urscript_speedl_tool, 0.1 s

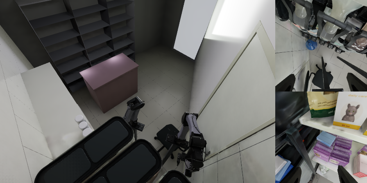R -232 1240 374, -36 42 -83, -92 0 40, 66. L 320 1012 165, -19 90 -40, -92 -1 40, 92. Camera 1526, 0 77 64, 100 0 0

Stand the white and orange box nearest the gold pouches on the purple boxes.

speedl(in_tool([0.068, 0.028, 0.018, -0.51, 0.05, 0.22]), a=5) # right
rq_move(77) # right
speedl(in_tool([0.000, 0.000, 0.000, 0.00, 0.00, 0.00]), a=5) # left
rq_move(0) # left
